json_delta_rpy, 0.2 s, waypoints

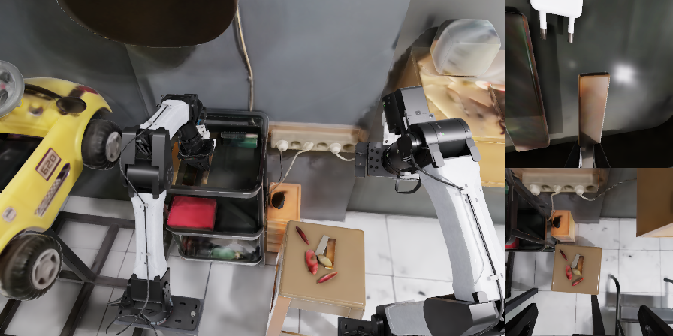R 271 -214 317, 48 1 -88, 3 -100 0, 95. L 420 240 55, -7 -21 -97, 9 -97 21, 12. Camera -215 -20 920, 60 11 -79, 13 -99 -3

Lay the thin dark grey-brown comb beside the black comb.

{"right": {"position": {"x": 0.0, "y": 0.1, "z": 0.0}}, "left": {"position": {"x": 6.2, "y": -2.2, "z": -15.9}, "rotation": {"roll": -0.3, "pitch": -1.5, "yaw": -0.8}, "grip": 0.00}}
